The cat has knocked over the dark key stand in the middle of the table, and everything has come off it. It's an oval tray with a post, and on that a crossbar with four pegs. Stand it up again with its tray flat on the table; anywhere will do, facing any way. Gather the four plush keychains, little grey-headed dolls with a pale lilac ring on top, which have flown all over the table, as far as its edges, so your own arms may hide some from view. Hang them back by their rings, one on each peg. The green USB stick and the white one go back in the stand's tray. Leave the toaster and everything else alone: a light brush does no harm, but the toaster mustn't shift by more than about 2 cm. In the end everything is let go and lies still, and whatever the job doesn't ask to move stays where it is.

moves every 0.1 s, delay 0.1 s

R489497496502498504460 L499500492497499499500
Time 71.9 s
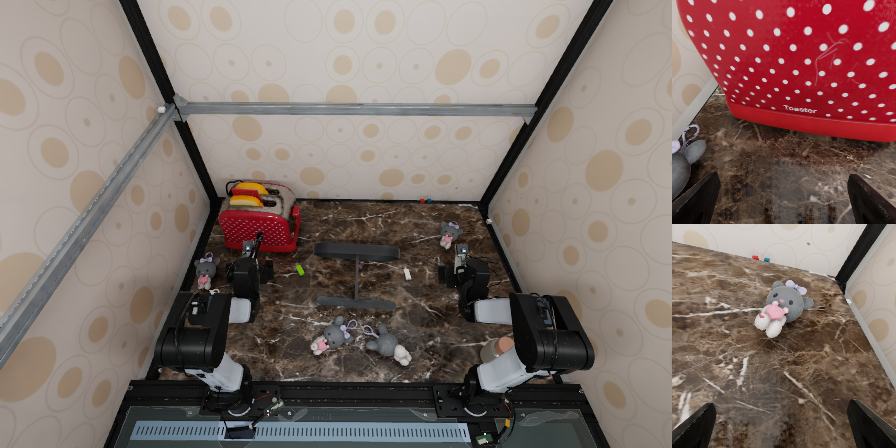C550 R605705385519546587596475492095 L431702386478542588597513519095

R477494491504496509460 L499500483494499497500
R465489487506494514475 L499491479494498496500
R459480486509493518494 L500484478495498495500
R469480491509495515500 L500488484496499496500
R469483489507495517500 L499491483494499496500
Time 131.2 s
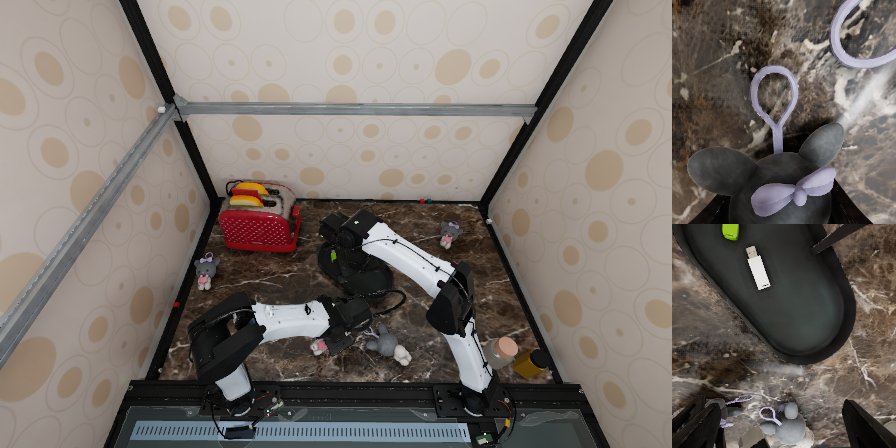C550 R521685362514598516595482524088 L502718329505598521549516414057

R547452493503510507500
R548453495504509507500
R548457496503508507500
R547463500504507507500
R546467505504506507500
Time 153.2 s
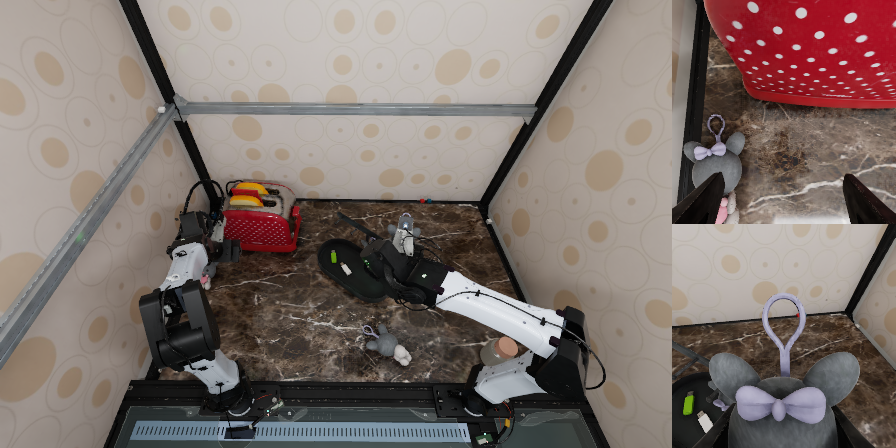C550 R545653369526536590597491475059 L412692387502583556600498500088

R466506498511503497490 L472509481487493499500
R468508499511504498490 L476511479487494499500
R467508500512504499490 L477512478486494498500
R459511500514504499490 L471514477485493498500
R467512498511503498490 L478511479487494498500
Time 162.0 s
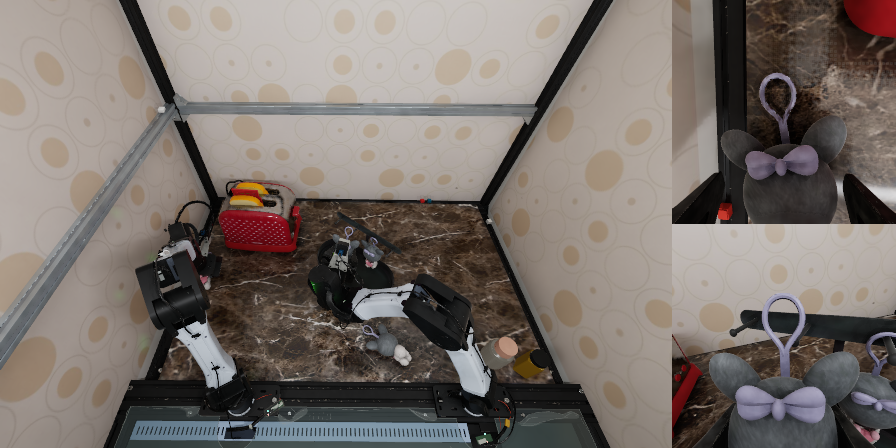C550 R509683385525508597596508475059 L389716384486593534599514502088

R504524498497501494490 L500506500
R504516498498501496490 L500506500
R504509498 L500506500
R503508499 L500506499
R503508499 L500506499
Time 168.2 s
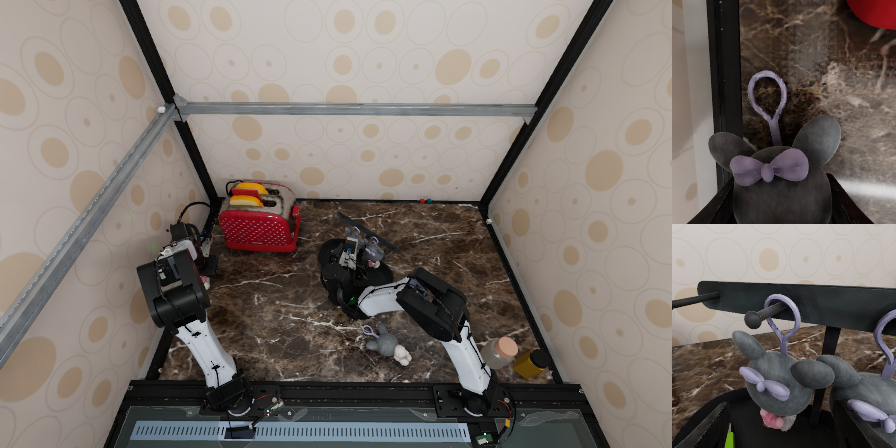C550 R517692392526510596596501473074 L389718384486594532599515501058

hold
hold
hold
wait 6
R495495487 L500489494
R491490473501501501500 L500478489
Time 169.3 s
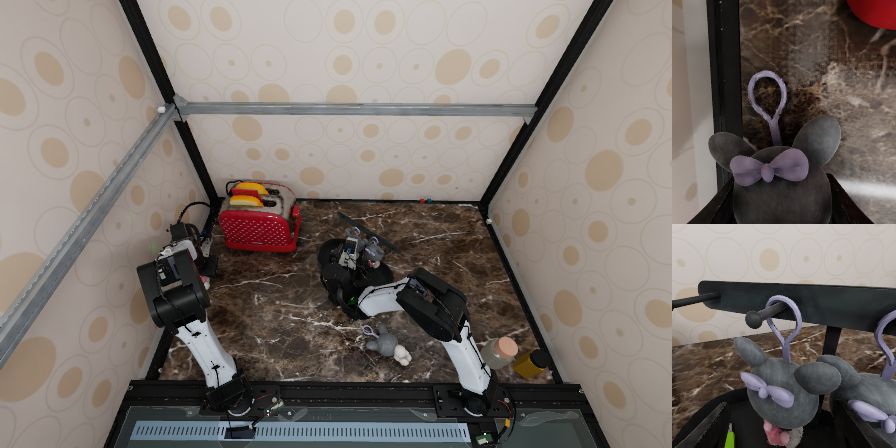C550 R516692392526510596596501474074 L389718384486594532599515501058

R494489474 L500478489
R495487469501502502514 L509467488
R501484470501502502514 L515460487
R505483472501503502507 L517459487
R506485476498500501500 L526463488504501501490
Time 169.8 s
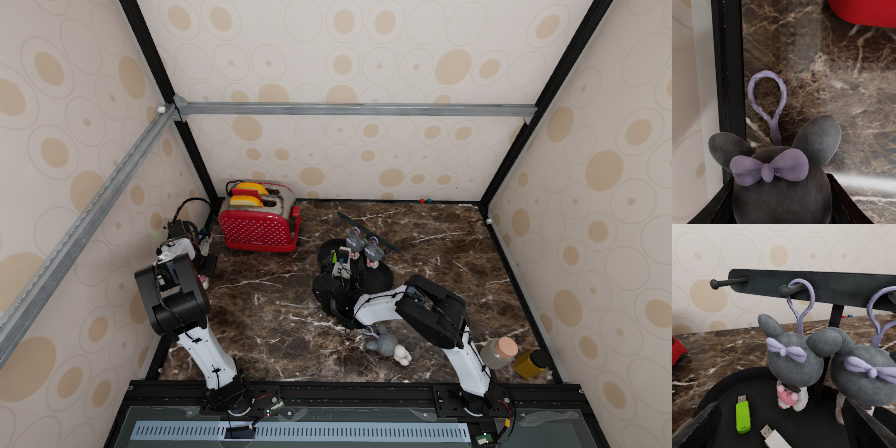C550 R511692382523511597597499477087 L392710381486594531599515500058

R505488478496497500500 L533470487505501500490
R506491481494496499500 L535478487505501499490
R507492479491493498500 L537481487509503498490
R508493475488490497500 L537481490513505497490
R509495476489491497500 L530485493513504498490
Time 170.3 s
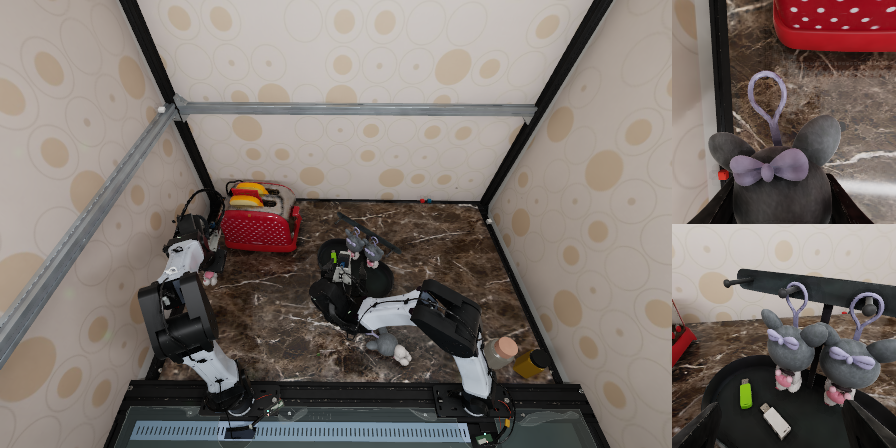C550 R511690375518517597598495482087 L404699378487591539599516497058

R511495474487490497500 L532481500517506497490
R512498471485489496500 L536479505520508496490
R512500474487490495500 L532483504518507496490
R514499472486489495500 L535480505519508496490
R516501470484488494500 L537479507521509495490
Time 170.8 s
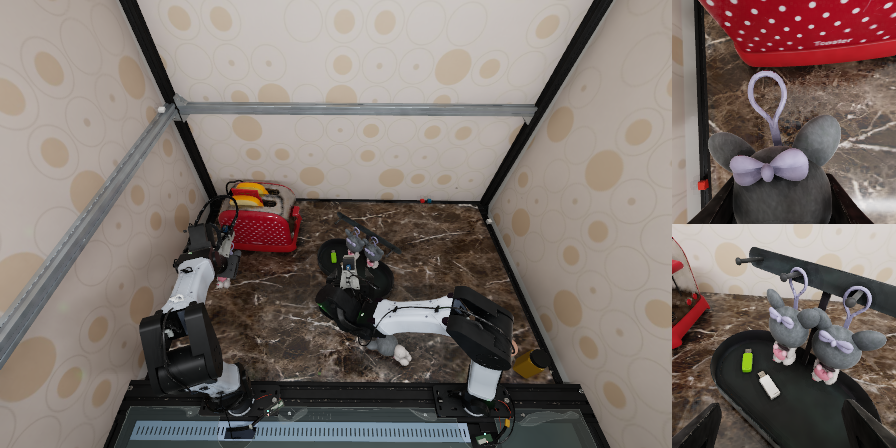C550 R514688367507532594599489497087 L417694376493584554598515490058

R515501474486490494500 L532483505518508495490
R516500472485488494500 L534481506519510494490
R517502470484487494500 L537479508520511494490
R517504474486489494500 L532483506517509495490
R517502472486488493500 L537481506519511494490
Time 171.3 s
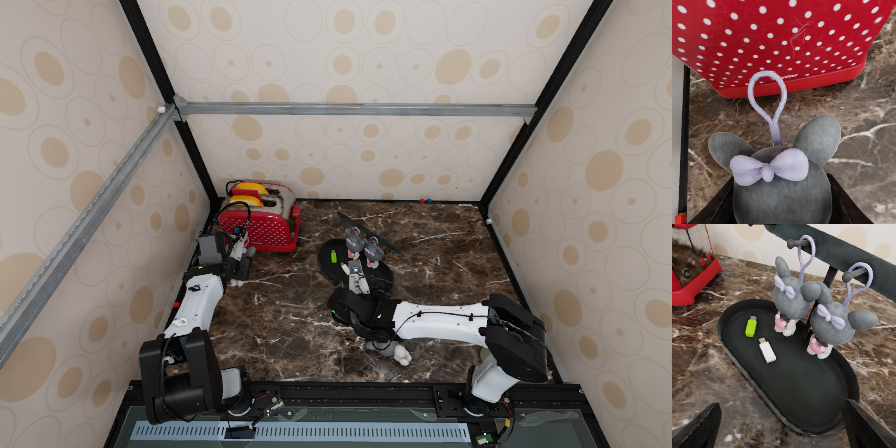C550 R518688358496549587598484513087 L430690377504573568597513481058

R518503470484486492500 L538479507520511493490
R517504473487488492500 L532482505517509493490
R519503473486487492500 L536480506519511493490
R522505472484486491500 L538478507520512492490
R520506476486489492500 L532482505517510493490
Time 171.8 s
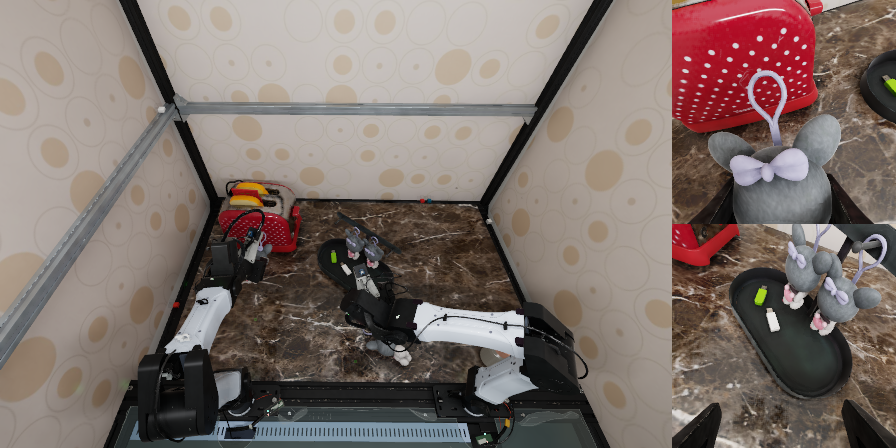C550 R522688349488563576594482530087 L443686378517561577595511470058

R521505473485488492500 L536479506518512492490
R523507471484486491500 L538477507520513492490
R521505476487489493500 L531480505518511493490
R521502475486488494500 L536480504518513492490
R522503472484486493500 L539479506519514491490
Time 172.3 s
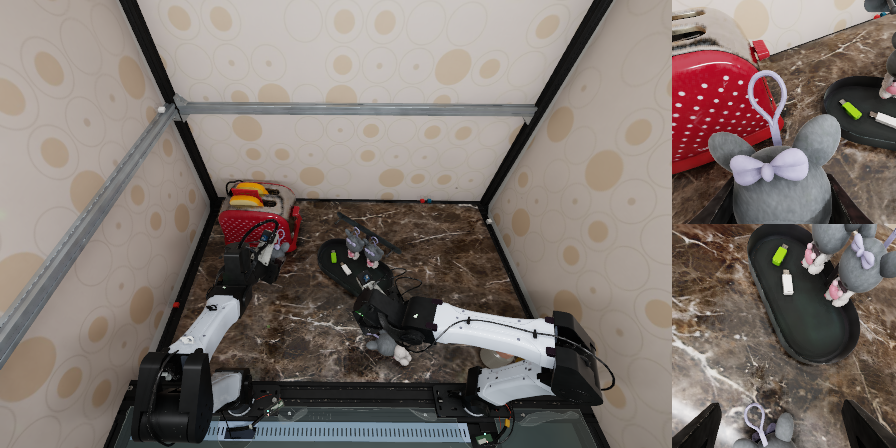C550 R527688340482577562586482547087 L456683379533547582590510458058

R519503477487489494500 L532484505516512492490
R519501475486488494500 L535485504516514492490
R519500472484486494500 L536483505518514491490
R523503469482484493500 L541484506519516490490
R524505466480482493500 L544485504519518490490
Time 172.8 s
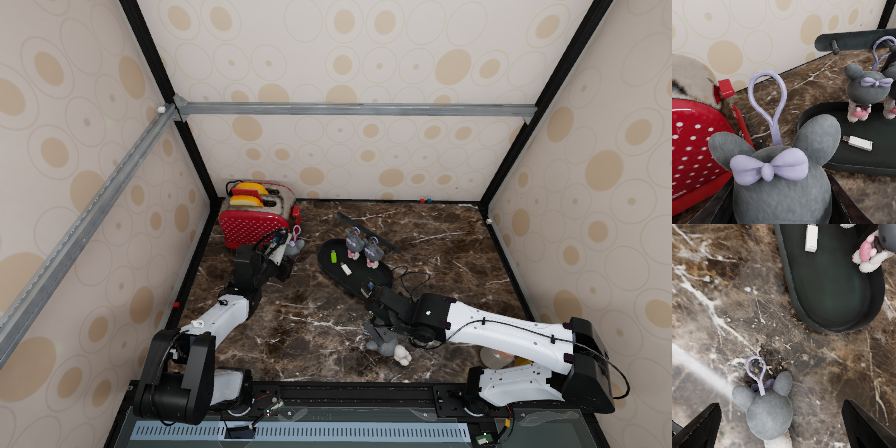C550 R533691332481588543577486563087 L469682382549533581583509446058

R523512466479482493500 L540485506520517490490
R523520467479482491500 L537484506520516490490
R518525473481484492500 L531488507519514491490
R514530478482485492500 L525488508518512491490
R511523485487489493500 L520488511516509493490
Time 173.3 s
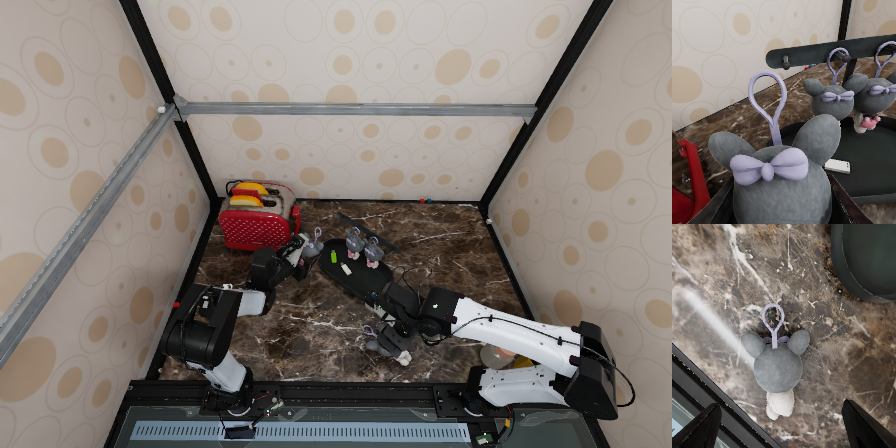C550 R539696323483597518563496578087 L484688386565520573573509432058

R508514489492493496500 L517486512515506494490
R506505491496496498500 L515484511514504495490
R506503493497498499500 L512484509512503496490
R507503494 L510484508510502496490
R507503495 L508484507509501497490
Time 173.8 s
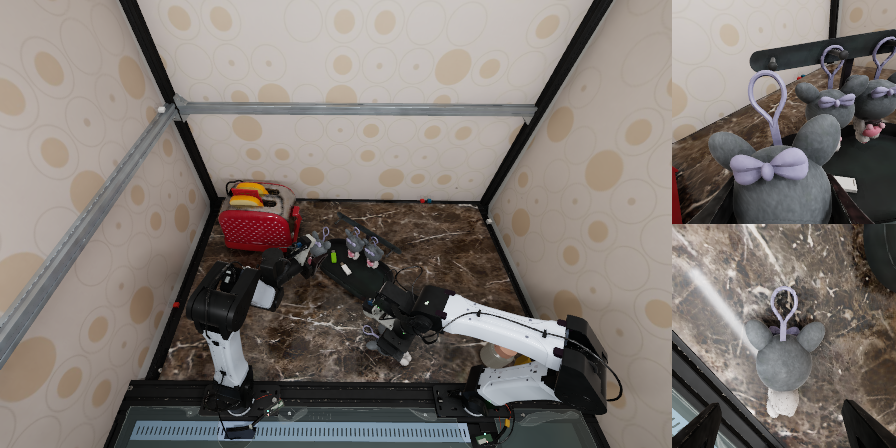C550 R540700321486598510557500582087 L489691391570512570570511429058

R507503495498500499500 L507486507508501497490
R507503495 L506488507507500497490
R507503496 L505490507507500497490
R507503496499501499500 L505490506507500497490
R507503496 L503489505506499497490
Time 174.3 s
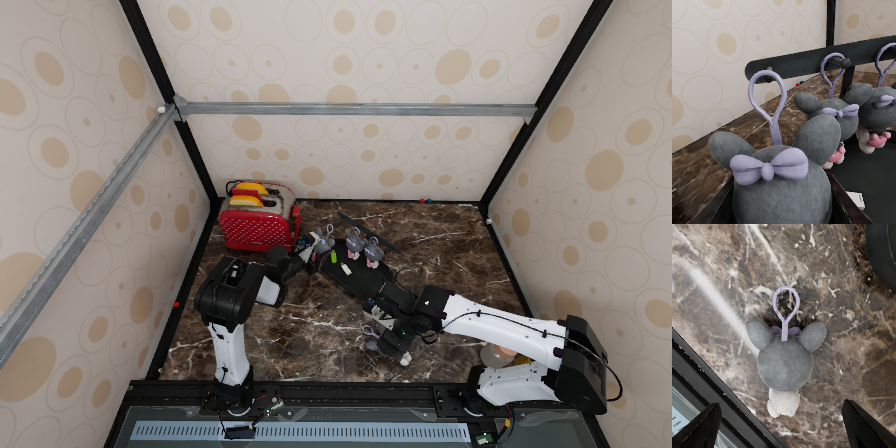C550 R540700321486598510557500582087 L493690394571509570568513428058

R507503496 L501488503506499498490
R507503496 L499487501506499498490
R507502496 L499488501505499498490
R506501497 L499488501505499498490
R504499498 L499488501505499498490
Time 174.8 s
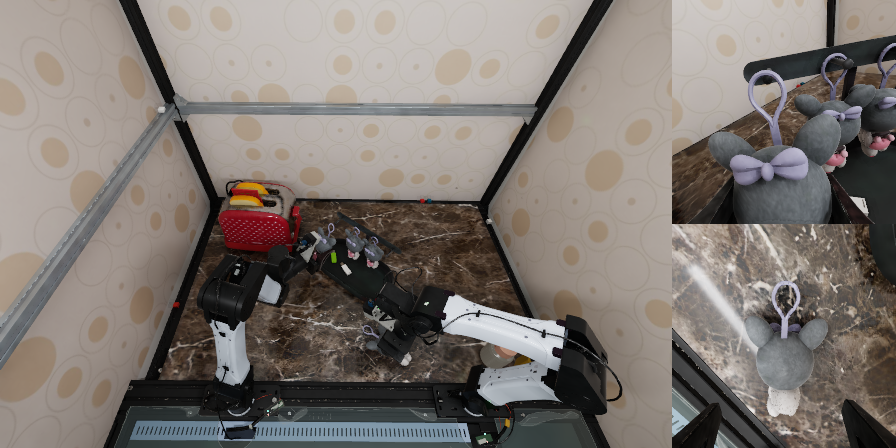C550 R541700321487599509557500582087 L493690395571508570569513428058

R504499498 L499488500505500498490
R504499498 L499488500505500498490
R504499498 L499488500505500498490
R504499498 L499488500505500498490
R504500498 L499488500505500498490
R504500498 L499490500504500498490
R503500498 L500492500503500499490
R502500499 L500495500
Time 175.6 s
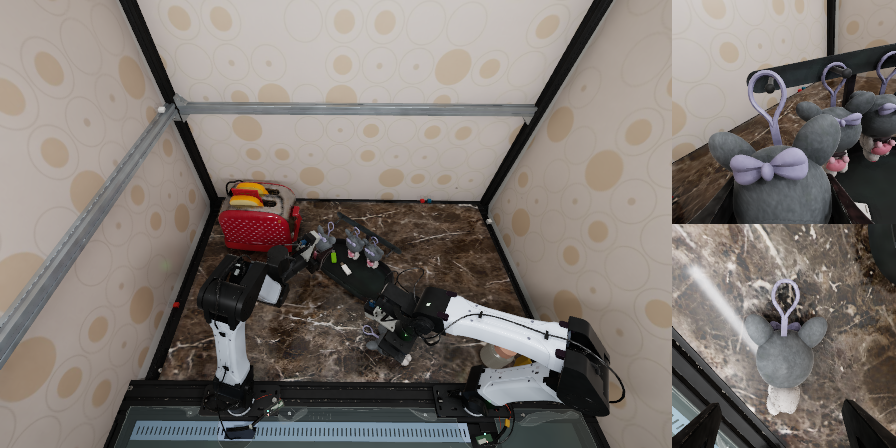C550 R541700320486599509557500582087 L493689395571505570569515429058

R502500499 L500497499
L500497500
L500497500
L499497500
L500497500
L500497500
L500497499
L500497500
L500497500
L499497500
L499497500
R497504502497500497500 L502498502
R495508503495501493500 L504500504502500499490
R493515505492501490500 L506501507
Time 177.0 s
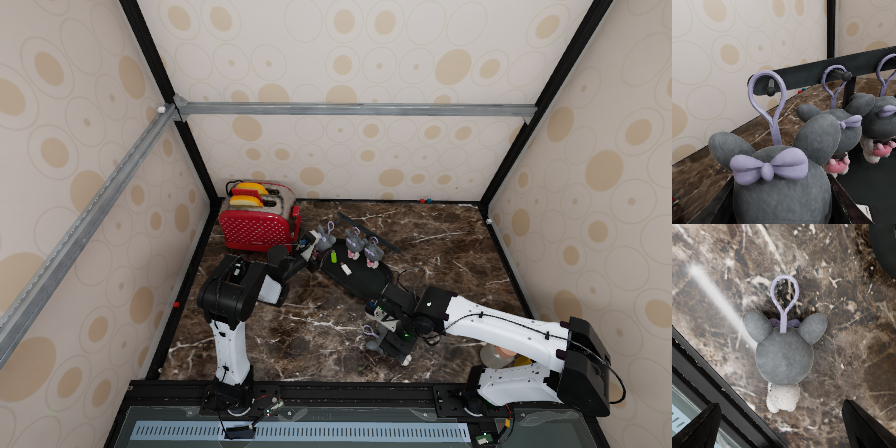C550 R542701320488599508557500582087 L493688395571504570569515429058

R490517507492502489500 L507504508502500499490
R491522507494501492500 L505504505
R493524505496501494500 L502501503
R494520504498500497500
R494519503
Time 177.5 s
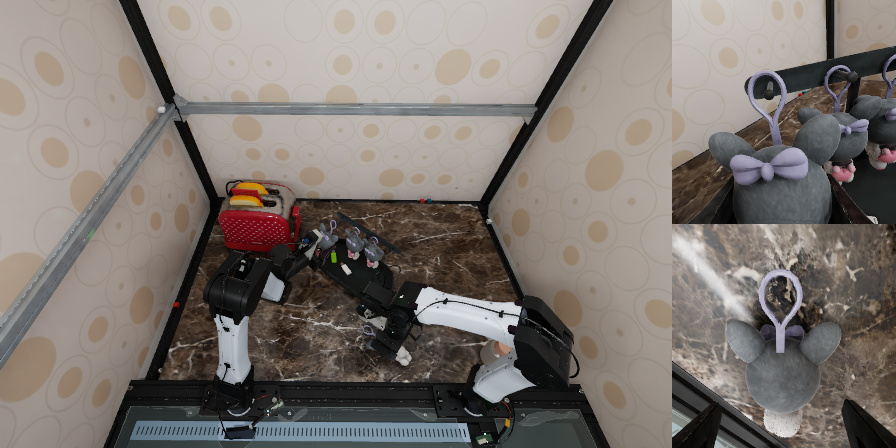C550 R540709322501600499559500581087 L495689397572502570568516429058

R496520502
R498520501
R497517502
R497514502
R496514502
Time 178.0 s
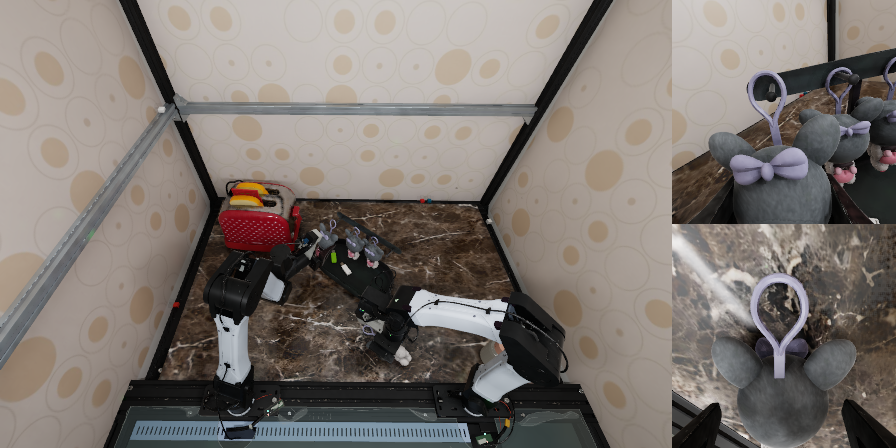C550 R540714322501600499559500581087 L495688397571502570569516429058

R498515501
R498514501
R498511501
R498508501
R499505501
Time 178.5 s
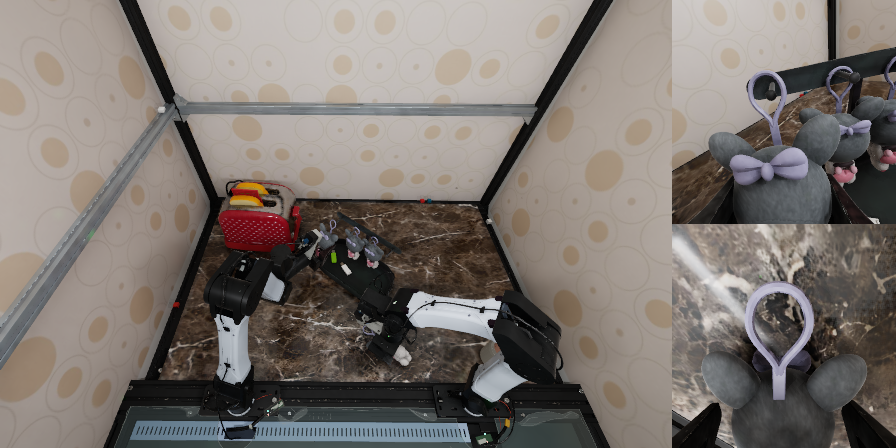C550 R539717322500600499559501581088 L495689397571502570569516430058

R499503501500499500500
R500503500
R500503500
R499503500
R499502501
R498502501
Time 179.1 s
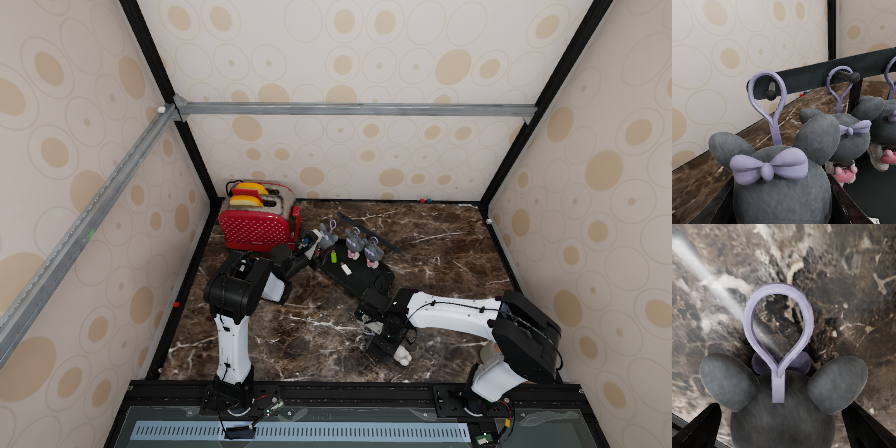C550 R539718322500600499559501581088 L495689397571502570569516430058

R499502501
R499502501
R499502501
R498502501
R498502500
R499502500
R499502500
R499502500
R499502500500499500493 L505503505
R499502500500499500493 L509504509501500499490
R499502500500499500486 L509504508
R499502500500499499486 L506504508
R499502500500499499486 L504502508
R500501500499499499486 L504500510
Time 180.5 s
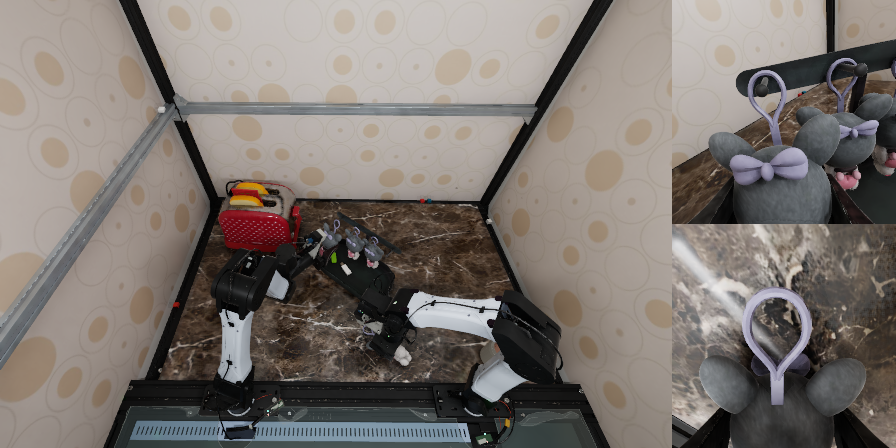C550 R539718322500600500559501581068 L498691400572502570568516429058

R499502500499499499486 L505501508
R499502500499499499486 L504502507
R500502500500499499486 L504503507
R500501500500499499486 L502503505
R500502500500499499493 L500502503
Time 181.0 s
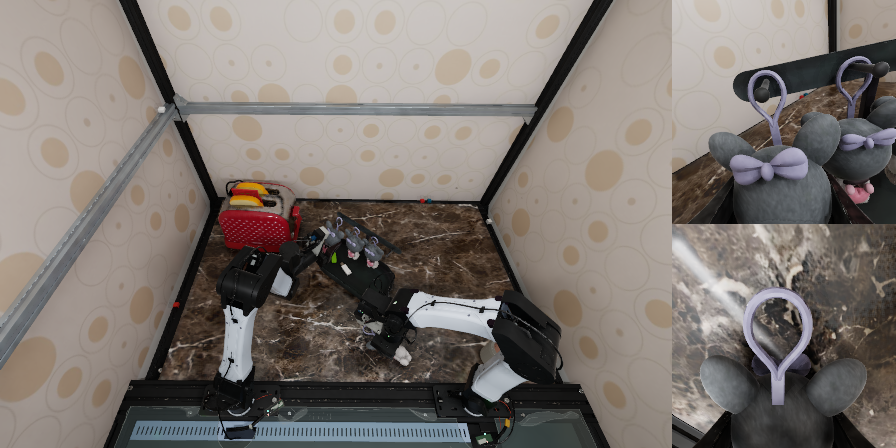C550 R539718322499600500559501581059 L501692403572501570569517429058

R499502500500499499493 L499499501
R500501500500499499493 L499497502501499500490
L499497502
L499497502
L499498501
hold
